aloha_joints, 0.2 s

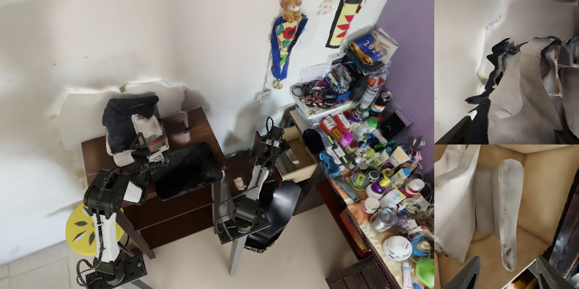R joints -43 198 151 -13 26 -54, 386 -710 224, 3 -63 -78, 5 -78 63, 62. L joints -33 122 43 87 -16 92, 441 16 665, 95 -29 13, 12 -4 -99, 76. Camera -297 -27 1678, 50 -20 -84, -36 -93 0
[-0.583, 2.121, 0.745, 1.510, -0.285, 1.608, 0.80, -0.752, 3.454, 2.636, -0.232, 0.458, -0.937, 0.65]

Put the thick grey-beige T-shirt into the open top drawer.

[-0.584, 2.127, 0.745, 1.522, -0.263, 1.612, 0.82, -0.751, 3.456, 2.643, -0.240, 0.459, -0.937, 0.66]
